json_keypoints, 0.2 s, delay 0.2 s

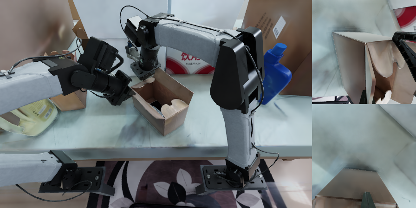R 359 38 150, 23 22 -95, 66 -75 -1, 0. L 257 70 168, 41 -47 -78, 51 -59 62, 2. Camera -87 -17 557, 60 0 -80, -1 -100 -1
{"right": {"points": [330.6, 11.2, 263.2, 352.2, 45.3, 149.7, 365.4, 30.3, 149.5]}, "left": {"points": [208.7, 126.7, 261.9, 263.1, 63.3, 175.0, 251.7, 76.4, 161.1]}}

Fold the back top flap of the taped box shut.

{"right": {"points": [295.1, -13.1, 254.8, 319.8, 23.1, 142.6, 333.0, 8.1, 142.5]}, "left": {"points": [209.9, 127.1, 262.3, 264.0, 63.9, 175.3, 253.8, 75.5, 162.7]}}
